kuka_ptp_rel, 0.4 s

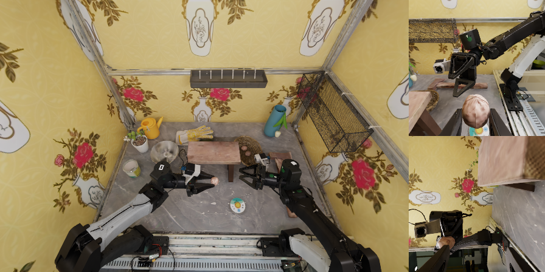R joints 8 58 28 12 -65 72, 238 -118 224, 27 95 -13, 0 -14 -99, 61. L joints -34 63 33 28 56 2, 181 17 279, 0 -100 -1, -100 0 -1, 28. Camera -95 25 890, 63 3 -77, 1 -100 -2

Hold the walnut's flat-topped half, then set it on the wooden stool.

R: PTP_REL {A1 13.25, A2 1.00, A3 0.11, A4 9.97, A5 5.55, A6 10.51}
R: GRIP(60.1)
L: GRIP(17.8)
